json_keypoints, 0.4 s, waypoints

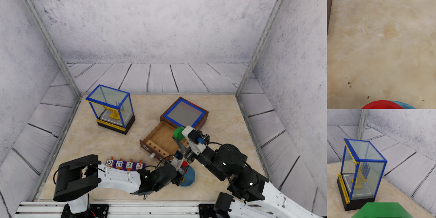R 179 -103 371, 73 68 -2, 66 -70 26, 48. L 175 -140 100, 57 -69 -44, -70 -69 18, 35. Camera -141 -46 879, 65 0 -76, 0 -100 0
{"right": {"points": [91.5, -184.6, 372.9, 156.8, -79.0, 361.6, 201.6, -126.5, 379.5]}, "left": {"points": [107.1, -56.6, 153.6, 155.7, -158.9, 105.2, 194.6, -120.6, 95.2]}}

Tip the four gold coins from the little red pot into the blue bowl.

{"right": {"points": [91.8, -185.1, 373.3, 172.1, -95.3, 367.5, 187.4, -111.7, 373.8]}, "left": {"points": [119.5, -27.7, 226.0, 178.1, -123.5, 182.4, 191.5, -110.2, 175.9]}}
